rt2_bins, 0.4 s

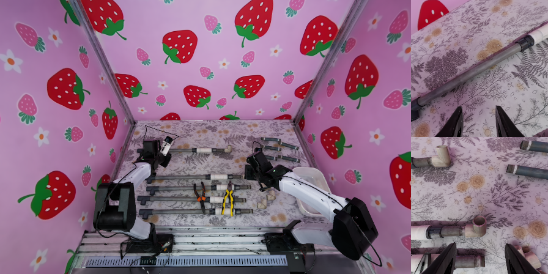R 294 -178 111, 58 2 -81, -6 -100 -7, 59. L 408 271 102, 69 -16 -70, -45 -86 -24, 38. Camera -133 45 894, 64 1 -77, -1 -100 -2

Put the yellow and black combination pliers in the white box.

0 107 157 127 128 151 124 95 133 119 128 144 140 106 153
